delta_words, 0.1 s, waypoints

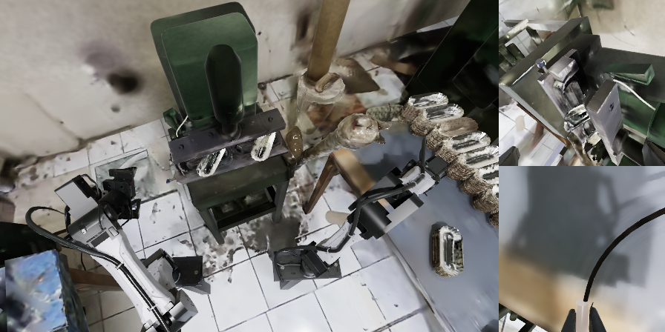R 479 932 410, 2 92 38, 64 28 -71, 8. L -331 698 311, 7 65 75, 5 -76 65, 92. Camera 984, -2 88 47, 100 2 0

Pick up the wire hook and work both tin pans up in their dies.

R right 4 down 32 tipaway 1 ccw 1 tipleft 1 close 8 L right 1 down 1 tipaway 0
